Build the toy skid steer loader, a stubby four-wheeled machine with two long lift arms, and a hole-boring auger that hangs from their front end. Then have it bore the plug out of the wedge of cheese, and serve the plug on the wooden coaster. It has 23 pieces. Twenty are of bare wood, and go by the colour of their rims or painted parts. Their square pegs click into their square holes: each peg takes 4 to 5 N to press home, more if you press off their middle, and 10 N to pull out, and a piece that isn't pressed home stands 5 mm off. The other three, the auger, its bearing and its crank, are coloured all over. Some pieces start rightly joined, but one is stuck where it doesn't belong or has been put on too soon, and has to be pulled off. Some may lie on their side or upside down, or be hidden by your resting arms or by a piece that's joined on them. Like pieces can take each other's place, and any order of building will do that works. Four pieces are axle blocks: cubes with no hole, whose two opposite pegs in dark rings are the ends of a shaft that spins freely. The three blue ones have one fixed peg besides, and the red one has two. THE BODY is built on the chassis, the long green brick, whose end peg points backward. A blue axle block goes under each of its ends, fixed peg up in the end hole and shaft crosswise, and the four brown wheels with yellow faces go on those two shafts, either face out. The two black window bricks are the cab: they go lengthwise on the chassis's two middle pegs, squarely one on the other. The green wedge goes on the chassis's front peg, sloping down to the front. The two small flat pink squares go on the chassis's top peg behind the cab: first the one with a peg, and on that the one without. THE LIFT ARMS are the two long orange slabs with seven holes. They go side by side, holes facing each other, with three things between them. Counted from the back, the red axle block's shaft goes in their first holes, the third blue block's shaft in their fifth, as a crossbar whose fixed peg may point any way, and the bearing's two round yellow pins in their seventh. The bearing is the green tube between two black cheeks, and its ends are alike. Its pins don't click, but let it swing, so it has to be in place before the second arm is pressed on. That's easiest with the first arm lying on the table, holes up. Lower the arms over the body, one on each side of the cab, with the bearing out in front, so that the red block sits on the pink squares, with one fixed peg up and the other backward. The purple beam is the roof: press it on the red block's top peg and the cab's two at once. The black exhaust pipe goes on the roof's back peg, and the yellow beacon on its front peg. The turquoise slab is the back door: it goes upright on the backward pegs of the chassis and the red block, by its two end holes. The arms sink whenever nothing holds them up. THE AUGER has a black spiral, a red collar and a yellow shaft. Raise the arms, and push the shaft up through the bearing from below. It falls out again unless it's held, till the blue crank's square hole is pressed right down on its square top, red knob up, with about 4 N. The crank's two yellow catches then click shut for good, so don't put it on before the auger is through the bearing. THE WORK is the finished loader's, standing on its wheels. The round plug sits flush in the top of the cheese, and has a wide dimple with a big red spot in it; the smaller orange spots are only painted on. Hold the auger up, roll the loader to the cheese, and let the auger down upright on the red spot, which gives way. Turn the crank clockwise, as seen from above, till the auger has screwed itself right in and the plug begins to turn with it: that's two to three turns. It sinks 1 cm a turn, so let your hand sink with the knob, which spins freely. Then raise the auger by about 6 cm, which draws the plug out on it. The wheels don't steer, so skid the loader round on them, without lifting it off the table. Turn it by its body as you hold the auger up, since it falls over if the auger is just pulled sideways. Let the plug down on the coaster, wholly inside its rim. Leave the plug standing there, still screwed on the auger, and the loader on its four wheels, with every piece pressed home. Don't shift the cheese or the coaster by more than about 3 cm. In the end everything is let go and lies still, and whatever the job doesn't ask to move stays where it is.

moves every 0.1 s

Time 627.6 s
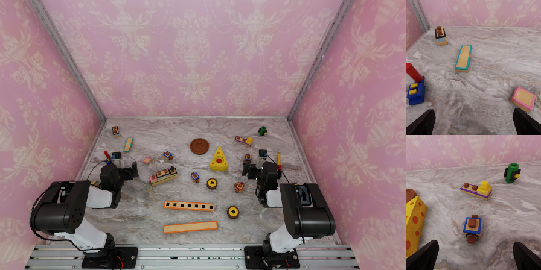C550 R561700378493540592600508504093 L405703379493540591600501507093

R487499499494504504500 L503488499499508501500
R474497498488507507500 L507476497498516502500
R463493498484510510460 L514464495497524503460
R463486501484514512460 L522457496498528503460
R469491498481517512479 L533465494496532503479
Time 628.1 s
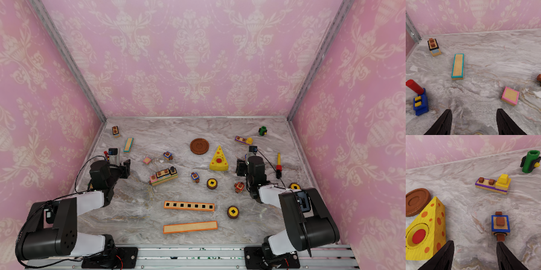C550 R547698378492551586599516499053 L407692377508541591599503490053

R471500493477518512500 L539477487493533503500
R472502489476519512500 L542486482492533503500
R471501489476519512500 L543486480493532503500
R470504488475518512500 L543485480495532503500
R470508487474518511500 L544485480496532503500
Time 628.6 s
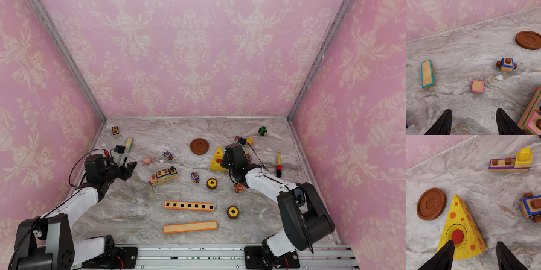C550 R531694378495570572593529478053 L419687372536549579590504457053

R470508485474518510500 L546488480497532503500
R469505485475517510500 L548490479497533502500
R469503484475517510500 L548493479497533502500
R468502484475516510500 L546496480497532501500
R466503483474515511500 L545503481496532501500
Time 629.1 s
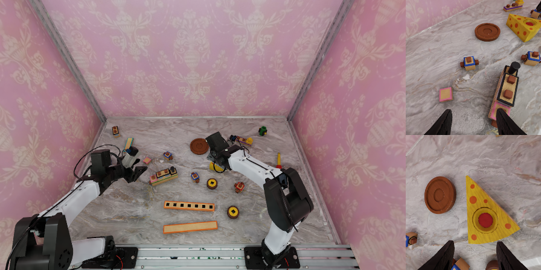C550 R515693377495585552583533454053 L434687366559555559569504428053

R464504481474515511500 L544508480496532501500
R463504479474514511500 L537510484497529501500
R463504478473514511500 L531509488498526500500
R462503478473514512500 L522506491499520499500
R463502478473514511500 L518502493500517498500
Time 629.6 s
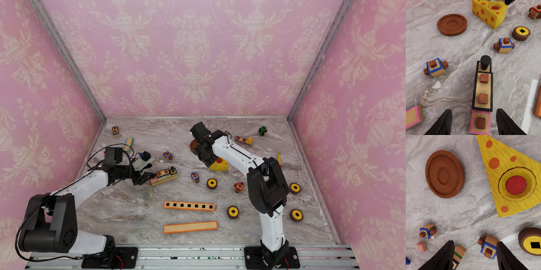C550 R499692377487594531568531434053 L444694362570561537546501411053

R462503477472514511500 L515497494501513497500
R462502476472513511500 L513494496501510497500
R462503475472513511500 L511492496501507496500
R463503474471513510500 L509491497501506496500
R475503476477509506500 L509491497500505496500
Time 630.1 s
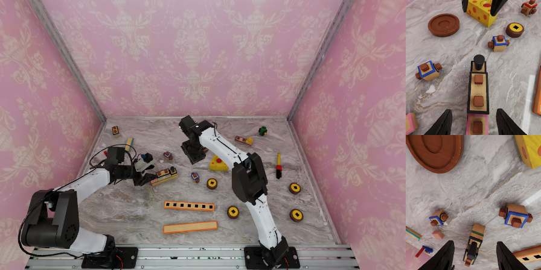C550 R482692375475596511552523418053 L446695361572561533540502409053

R478504477478508506500 L508491498500505496500
R481504476479508505500 L508491498500505496500
R478502480481508506500 L507492498500504497500
R484503481484505503500 L505496497500503498500
R487505480485504502500 L503499497
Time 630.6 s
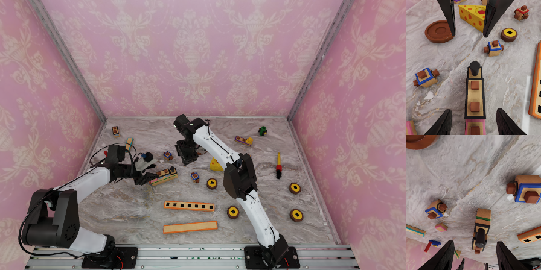C550 R474692373467594498543514411053 L448693360575559530537501407053

R489505482486504502500
R490505484487504502500
R490505485487503502500
R492504485489502501500
R492504484489502501500
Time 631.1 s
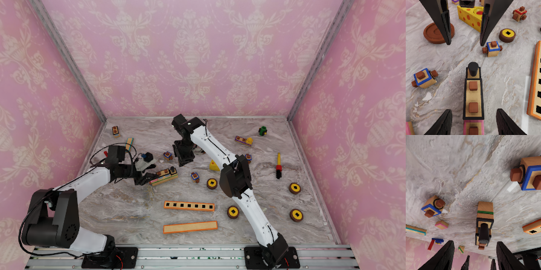C550 R470693373463593493539508408053 L448693360575559530536501407053

R493505483489502501500
R493504485490502501500
R494504486490501500500
R496504487491501500500
R498504486492500499500
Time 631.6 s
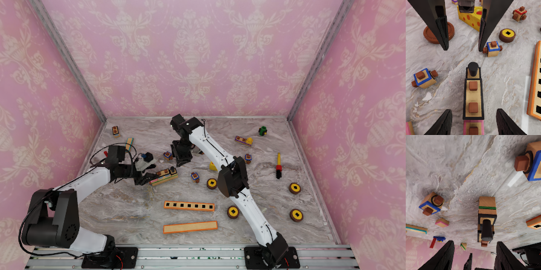C550 R467693373460591491536506407053 L448693360575559530536501407053

R501505484492500498500
R502504485493499498500
R501504486493499499500
R502504486493499499500
R501504487494499498500
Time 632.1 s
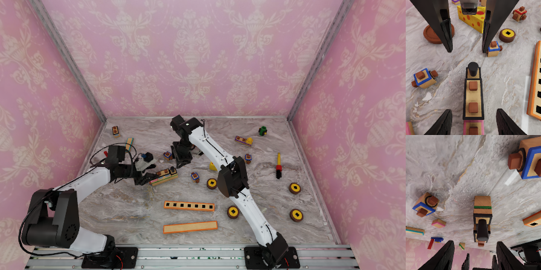C550 R468694370461591487537502407053 L448693360575559530536501407053

R501503491496500499500
R500500495
hold
R500494503
R499492504502500502500
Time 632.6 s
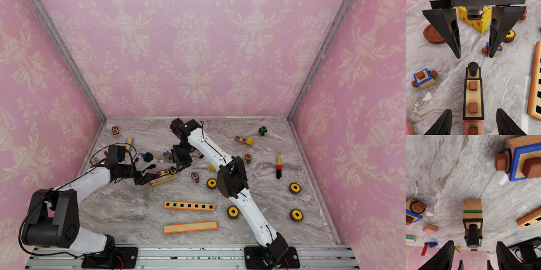C550 R468696368463591482537497407053 L448693360575559530536501407053

R499492504
R499492503
R501497502
R503504499
R502504499
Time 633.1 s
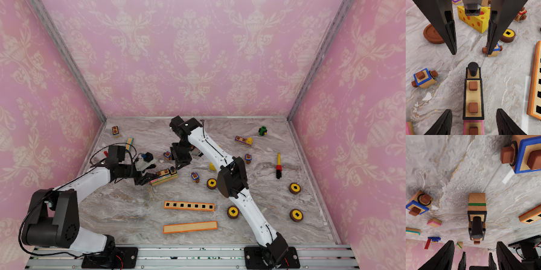C550 R467693369460591485537500407053 L448693360575559530536501407053

R502504499
R501504499
R500504500
R500503500
R500503501
R500503500
R499503500
R499502500
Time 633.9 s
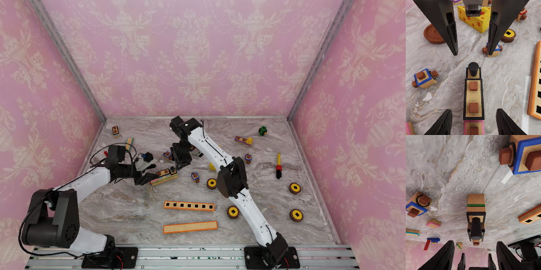C550 R467694368461591484537500407053 L448693360575559530536501407053

R500502501
hold
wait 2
R499498500
R499498500
R496509500 L506510503
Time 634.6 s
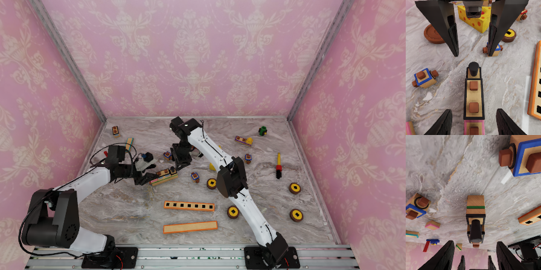C550 R467695368461591484537499407053 L448693360575559530536501407053

R494517499 L510517505499499499500
R494519499 L510520505
R491510500503501503500 L508522505
R488501502505500505500 L507518507
R488498501504500504500 L507516507
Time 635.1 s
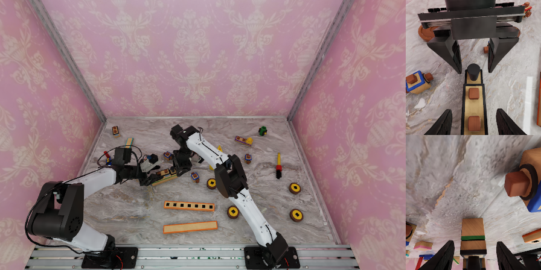C550 R467707367464591480537494407053 L452699362576558530536501407053

R488491502505501505500 L506515505
R489490502504501505500 L505514504
R492491500503501503500 L503511503
R493489499503501503500 L503511502
R493492498502501503500 L503511502
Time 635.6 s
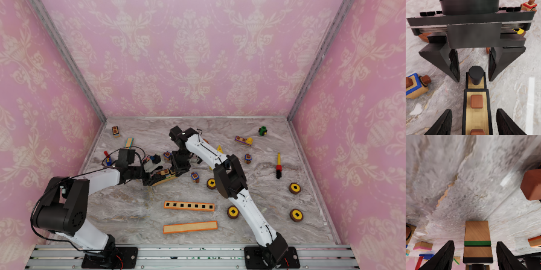C550 R465710368462591482538497407053 L454702364576558530536502407053

R493495498502501502500 L504513501
R494492498502501502500 L503512500
R495490498502502502500 L501510499
R496490498 L500507499
R497489498 L499506499
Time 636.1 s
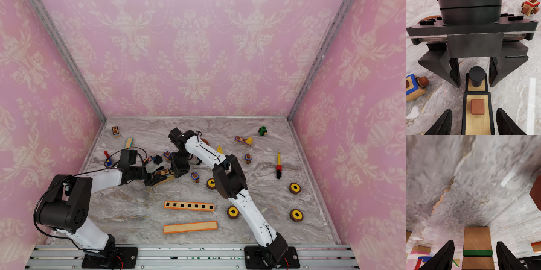C550 R464712368462591482537497407053 L455703364576558531536502407053

R497486499502501502500 L499506499
R497486499 L499507498
R497486498 L499506498
R497486499 L500504498
R498489500
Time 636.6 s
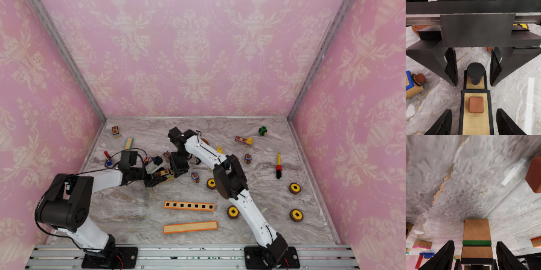C550 R463709367461590483537499407053 L455705364575558530537500407053

R500495501
hold
R501503500
R501504500
R502503500
R501503500
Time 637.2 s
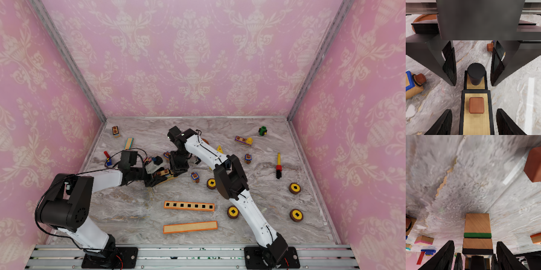C550 R463708367460590484537500407053 L455705364575558530537500407053

R501502501
hold
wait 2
R500499499500500500490 L501500500500501500490
R499498498500499500490 L502499499500502500490
R499498498500499500469 L502499499500502500469
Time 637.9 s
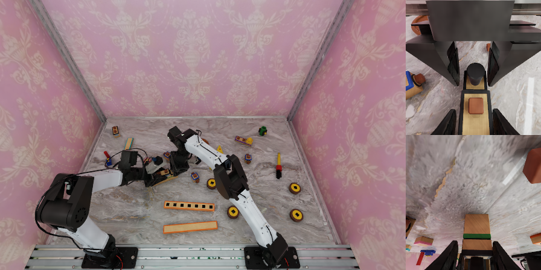C550 R463708367460590484537499407037 L455705363575558530537500407038

R500498498500499500474 L501499500500501500474
R499498499500500500487 L501499500500501500487
R499498499500500500488 L501499500500501500488
R499498499500500500488 L501498500500501500488
R499498499500500501488 L501498500500501500488
R499498499
R499498499
R499498499 L500502498498501500490
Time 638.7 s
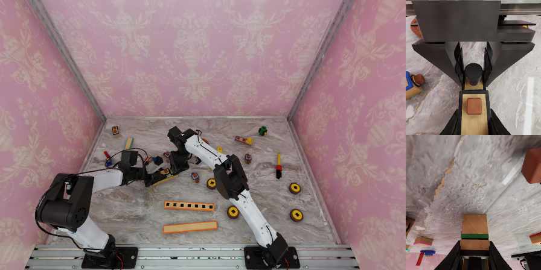C550 R463708367461590483537499407030 L455705363575559529536500407031

R499498499 L499506496497500501490
R498495499 L498510494496500501490
R497492500501499502490 L497514492494499502490
R496486501501499505490 L496515491493499502490
R496481502501499508490 L496516490493499502490
R495478503501499511490 L495519489492498503490
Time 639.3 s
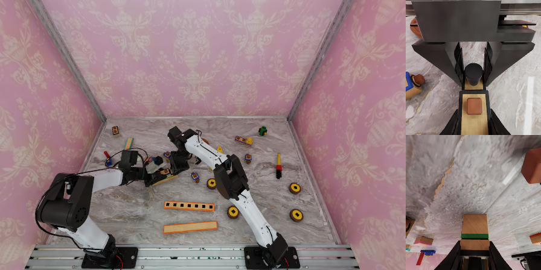C550 R463708367460590484537499407030 L455705363575559529536500407031

R494475503500499515490 L495521488491498503490
R492471502500499518490 L494523487490497504490
R491468503500498520490 L493525486489497505490
R489466504500498520490 L492526486488496505490
R488464505500498520490 L490528486487495506490
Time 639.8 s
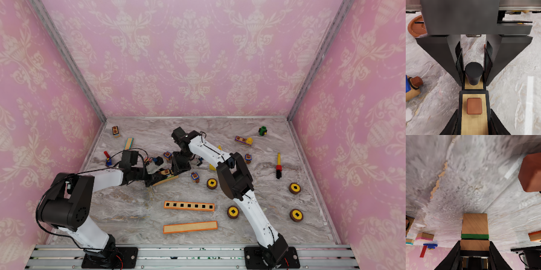C550 R464707366453587483536501407031 L456705363576558528534501406031

R488464505500498518490 L490528486487495506490
R488464505501498517490 L490528486488495506490
R488464504502498513490 L491522489490496504490
R487464504503498512490 L493517491492496503490
R487464504503498510490 L494513493494497503490
R487464504504498509490 L495510495495497502490
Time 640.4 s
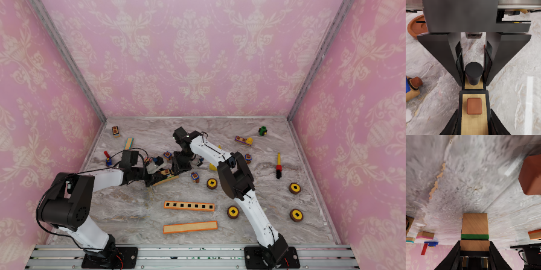C550 R464707366451586482535500406031 L456705363577558528534500406031

R487464505504498509490 L495508496496497502490
R486466506504498509490 L495507498497497502490
R486467507505498507490 L495506499498497502490
R485469506505498506490 L495505499498497502490
R484472505505497505490 L494505499498497502490
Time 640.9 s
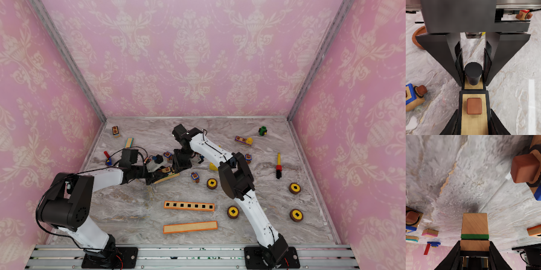C550 R466703368455588485534502406031 L458702365579554529533503405031

R482478502504497507490 L493510496496496503490
R481482500502496508490 L492515494494496504490
R480484499502496509490 L491517493493496505490
R480484499502496509490 L491517493493496505490
R480485499502496509490 L491517493493496505490
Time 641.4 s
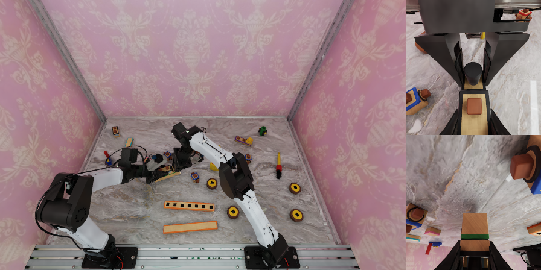C550 R466702369456589486534502406031 L458700365580553529532504405031

R481485499502496509490 L491517493493495505490
R482485499502496509490 L492517492493496505490
R483486498501497508490 L493517492493496505490
R485487497501497508490 L494518491493496505490
R486488497500497507490 L494519490492497505490
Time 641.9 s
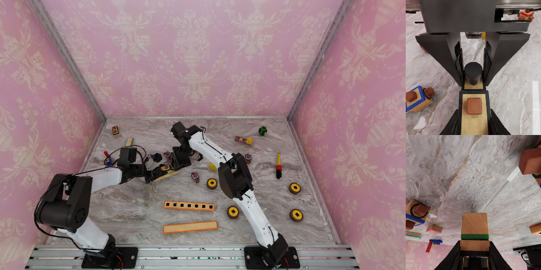C550 R465701369455589487535504406031 L457700366579553531534505406031

R487489496500498507490 L495520490492497505490
R487489496500498507490 L495520490492497505490
R488490496500498507490 L496520489492497504490
R489491496500498506490 L496520489492497504490
R489491495499498506490 L497521489491498504490
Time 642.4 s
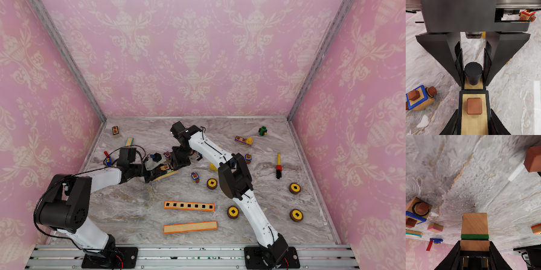C550 R464701370455588488535505407031 L456699367579553532534506406031

R490491495499498506490 L497521488491498504490
R490491495499498506490 L497521488491498504490
R490491495499498506490 L497521488491498504490
R490491495499498506490 L498521488491498504490
R491491495499498506490 L498521488491498504490
R491491495499498506490 L498521488491498504490
R491491494498498505490 L498521488491498504490
R491491494499498505490 L498521488491498504490
R491491495499498506490 L498521488491498504490
R491491495498498506490 L498521488491498504490
R500500500500500500490 L500500500500500500490
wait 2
L501501499
L502501498
R501500498 L502501498
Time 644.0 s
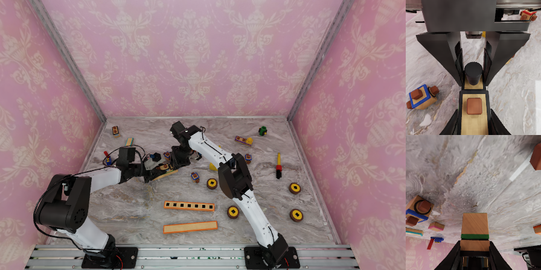C550 R463701370454588489535506407031 L456699367578553533534507406031

R501500498499500500520 L502501498
R501499499499500500520 L502501498
R505502500500501498514 L502501499
R528520508500506487500 L501496502
R538534511496507482500 L500500500499499501490
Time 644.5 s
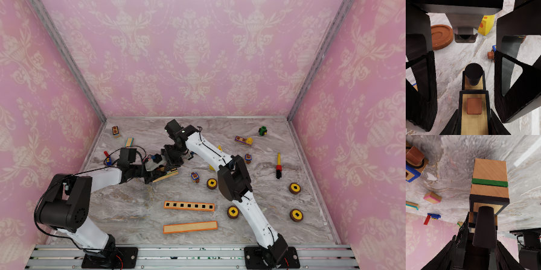C550 R454692366442580484541512410049 L456701366578555531534505406031

R538541508494507481500 L500503498496498502490
R536542508493506481500 L500506496494498503490
R532543507493505483500 L500506496494498503490
R528542507495504483500 L499503498496498502490
R526547507496504484500 L499502501
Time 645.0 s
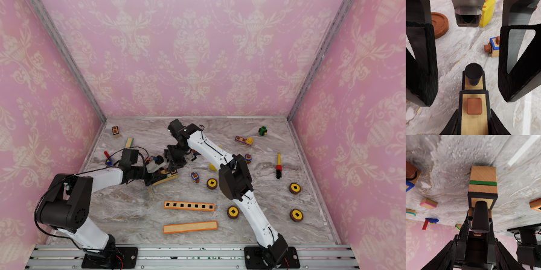C550 R457693365444580480540506409049 L456704363575560528535500406031

R525549509497504484500 L499503503
R525549510498504484500 L500502504
R525551510498504484500 L501502504
R526552510498504483500 L500503503
R526551510498504483500 L500503503
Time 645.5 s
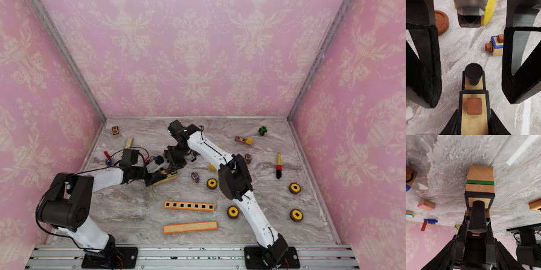C550 R457694365444580479540505409049 L456705363575560528535499406031

R525549511499504484500 L500503502
R525548511499504484500 L500503502
R526548511499504484500 L499503501
R524543510499504484500 L499502501
R520532509501503486500 L499502501
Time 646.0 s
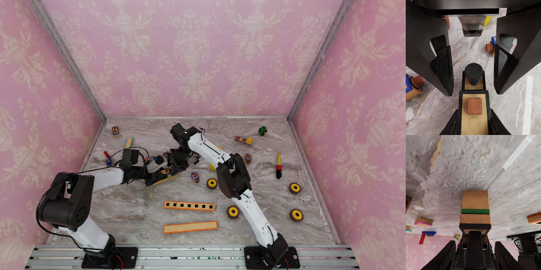C550 R461703366449583477539498408049 L456705364575560528535500406031

R514517506503502490500 L499502501
R509504505504501493500 L499502500
R505499504504501496500 L499502500
R503497503503500498500 L499502500
R500495502 L499502500
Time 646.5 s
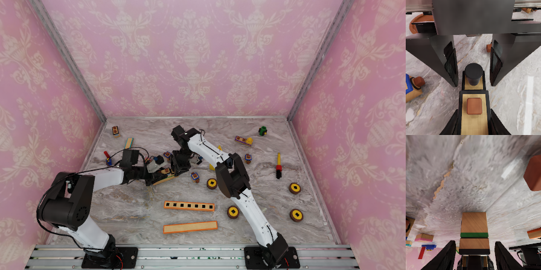C550 R464707367455587479538498407049 L456705364575559529536500407031

R499494500 L499502499
R498494500 L499502499
R498494500 L499502499
R498494500 L499502499
R498494500 L499502499
R498494500 L499502499
R498494500 L499502499
R498491501501500502500
R498488501502501503500
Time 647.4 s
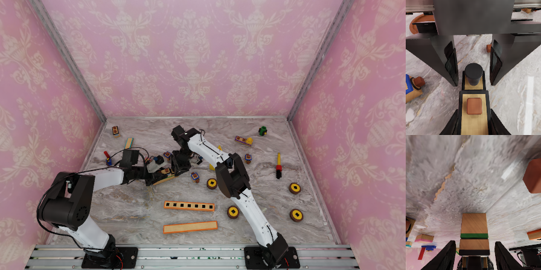C550 R464707367455587480538498407049 L456705364575559529536500407031

R498488501502501503500
R498490500501500503500
R498494500
hold
R498500500499500501469
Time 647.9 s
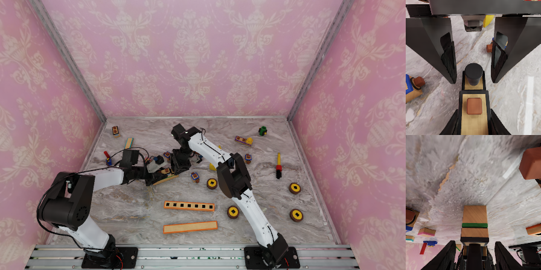C550 R464704367454587481538500407042 L456705364575559529536500407031

R498500500499500501469
R499500500499500501483
R499500499499500501489
R499500499499500501489
R499500499499500501489
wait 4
R499500499499500501514
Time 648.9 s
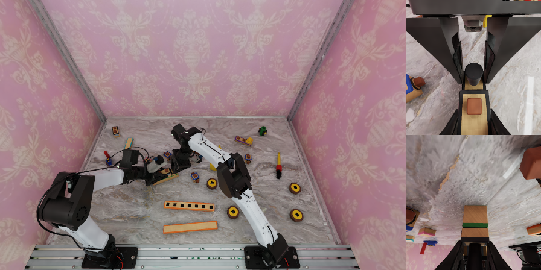C550 R464704368454587481538500407031 L456705364575559529536500407031

R499500499499500501512
R499501500499500501509
R502503502
R503504503
R503504503502501498500
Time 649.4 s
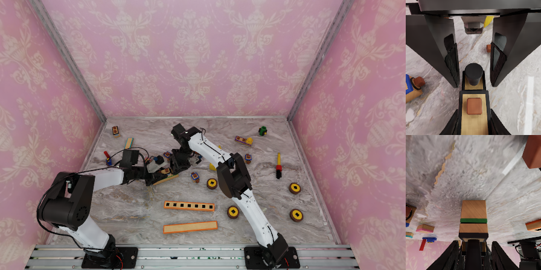C550 R463703367451585479538499408042 L456705364575559529536500407031

R503505503502501498500
R504506502501501497500
R503504502
R502503502
R502503502
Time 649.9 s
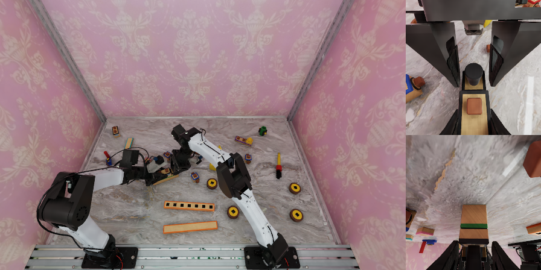C550 R463705367452586480538499408042 L456705364575559529536500407031

R502503502
R501503502
R501503501
R501502501
R501502501
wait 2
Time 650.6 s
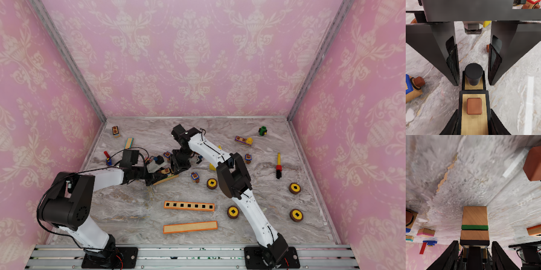C550 R464705367453586481538500407042 L456705364575559529536500407031

R500503500
R501505500
R501504500
R501504500
R501503499
R500503499
R500503499500500500476
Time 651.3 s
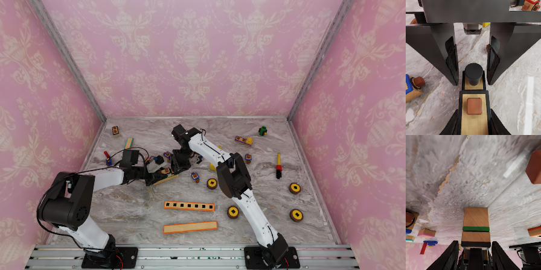C550 R464706368453586481538500407036 L456705364575559529536500407031

R501503499500500500476
R501503499500500500487
R500503499500500500489
R500503499500500500489
R500503499500500499489
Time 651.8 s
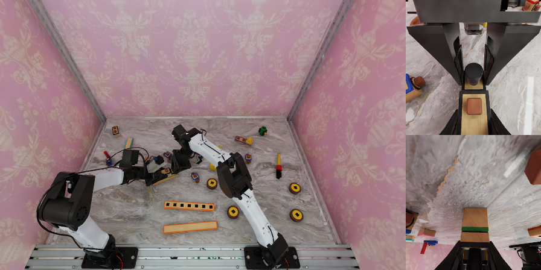C550 R464706368452586481537500407030 L456705364575559529536500407031

R500502499
R500502499
R499499500500500501490 L498506497497500501490
R498496500500500503490 L497512494495499502490
R495484502501499506490 L494522489491498505490
R492473503501499510490 L491531484487497507490
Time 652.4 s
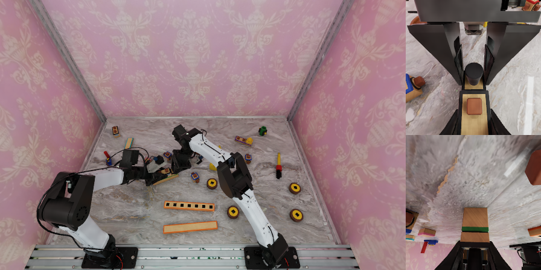C550 R464706368452586481537501407030 L456705364575559529536500407031

R488464504502499512490 L487541479483495509490
R485454504502499515490 L484551474479494512490
R483448505504499516490 L482555472477493513490
R481442505505498516490 L481558469476493514490
R481443505507498514490 L481556470476493514490
R482443506509498513490 L481556470477493514490
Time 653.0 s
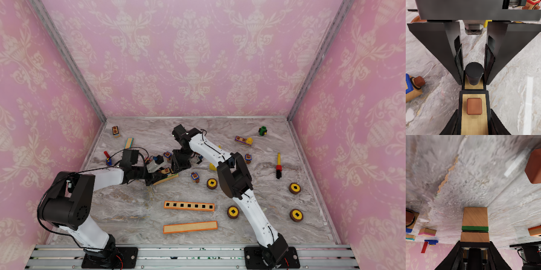C550 R464704368452586481537501407030 L456705364576559528536499407031

R482444505510498512490 L481556470477493514490
R483451506511498510490 L481556469478493515490
R485457506509498507490 L481556469478493515490
R486461504507498506490 L481556469478493515490
R492473501503498506490 L484547474481494512490
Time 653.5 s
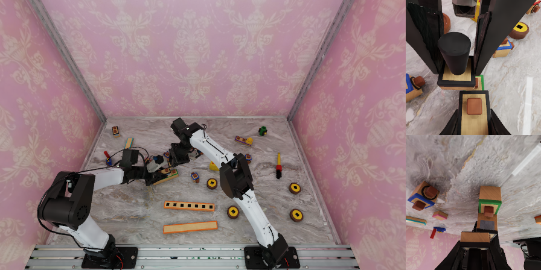C550 R461695371448585489536510407030 L456705364576559528536499407031

R500493496498498505490 L487538478485496510490
R502500493496498503490 L490530482488497508490
R499493495498498504490 L492523486491498506490
R495485497500498505490 L493525486490497506490
R497487497500498505490 L494520489492498505490
